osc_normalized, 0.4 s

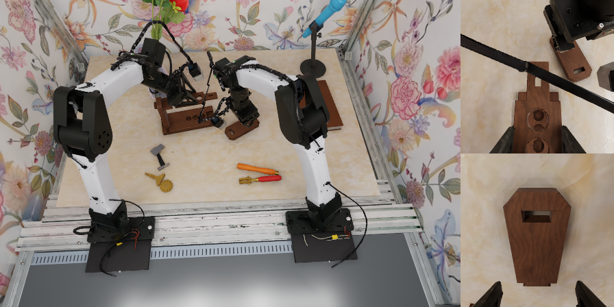R 366 -93 59, 6 -12 -99, 86 51 -1, 67. L 407 77 137, 13 -68 -72, -99 -16 -2, 46. Camera -191 -34 829, 47 -1 -88, -4 -100 -1

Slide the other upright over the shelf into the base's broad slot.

[-0.002, 0.001, 0.002, 0.004, 0.007, 0.001, -0.44, 0.000, 0.000, 0.000, 0.000, 0.000, 0.000, 0.25]
